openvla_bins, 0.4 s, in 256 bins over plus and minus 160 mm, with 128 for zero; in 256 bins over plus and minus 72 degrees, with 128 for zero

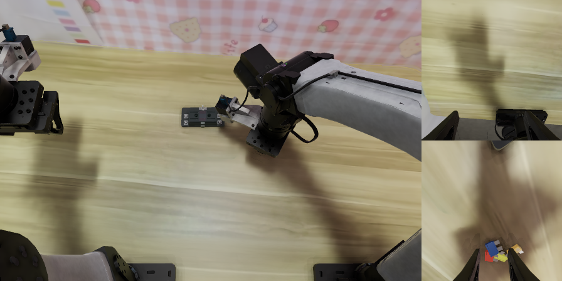R 116 5 637, 0 36 93, 49 -81 31, 34. L -283 -19 474, 0 37 93, 100 0 0, 76. Camera 622, 0 -37 -93

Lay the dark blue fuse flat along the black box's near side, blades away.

128 129 130 128 128 128 89 128 128 128 128 128 128 204
